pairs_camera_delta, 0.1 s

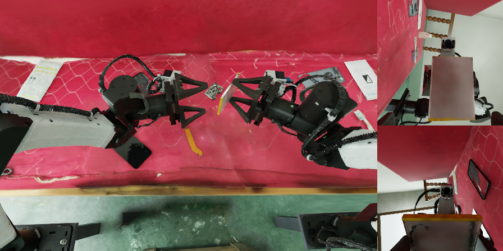R 117 -85 470, -84 -45 31, 4 52 85, 63. L 34 -66 478, 99 -16 7, -2 -54 -84, 93. Camera 554, 1 -41 -91

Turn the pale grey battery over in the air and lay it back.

R: position x=-6 y=+4 z=-5 rotation rx=+0.0 ry=-0.4 rz=-0.9 grip=-10 | L: position x=+26 y=-4 z=-22 rotation rx=+4.5 ry=+0.6 rz=-3.5 grip=+1
